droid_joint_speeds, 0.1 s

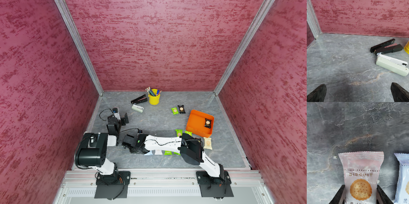R joints 74 133 107 -51 11 74, 167 169 33, 24 16 -96, 0 -99 -16, 39. L joints 0 89 21 52 -2 -4, 397 314 115, 96 5 -28, 7 -100 5, 92. Camera -131 74 893, 64 -1 -77, -1 -100 1

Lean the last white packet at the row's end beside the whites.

[0.00, -0.01, -0.02, 0.02, 0.01, 0.01, 0.45, 0.00, 0.00, 0.00, 0.00, 0.00, 0.00, 0.00]
